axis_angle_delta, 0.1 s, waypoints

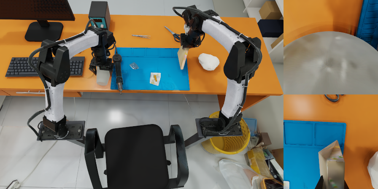R 430 -252 117, 24 0 -97, 2 -100 0, 19. L 308 208 49, -22 4 -97, -10 -99 -2, 80. Camera -185 15 841, 42 -2 -91, -2 -100 1

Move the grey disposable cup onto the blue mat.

right rotation: 0.69 -0.52 0.50 0.2; gripper: 0.0
left position: 0.9 -0.4 5.2; rotation: -0.46 -0.88 0.09 2.5; gripper: 7.8
